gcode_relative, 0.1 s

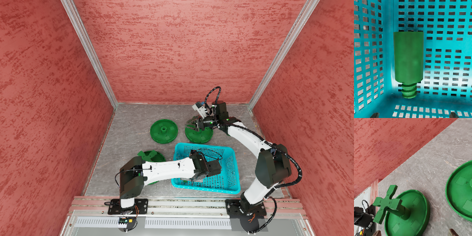R 360 -7 252, 8 95 -30, 78 -24 -57, 60. L 133 -13 110, 26 9 -96, -7 -99 -11, 61. Camera -110 55 878, 63 0 -77, 0 -100 0

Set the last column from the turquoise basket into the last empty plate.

T1 G91 G1 X0.0 Y0.0 Z0.0 A0.0 B0.0 C0.0 S60.1
T2 G91 G1 X3.7 Y3.9 Z-17.4 A0.4 B0.0 C0.3 S62.4
